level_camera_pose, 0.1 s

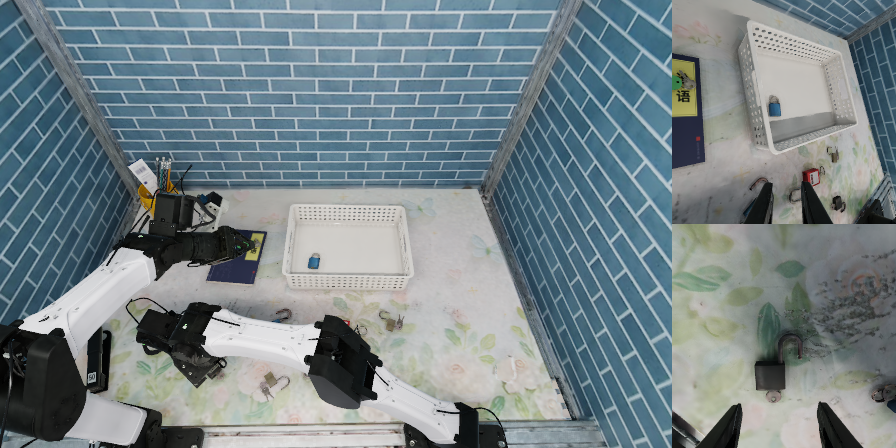R -264 803 286, -17 97 19, 63 -4 77, 58. L -194 665 493, 63 62 48, 76 -63 -19, 21. Camera 868, 1 77 64, 100 -1 0
R434701322483597519563496577058 L451666373563562548576437481021

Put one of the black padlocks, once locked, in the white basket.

R432701320481597516561499580058 L452665372565559548574436479021
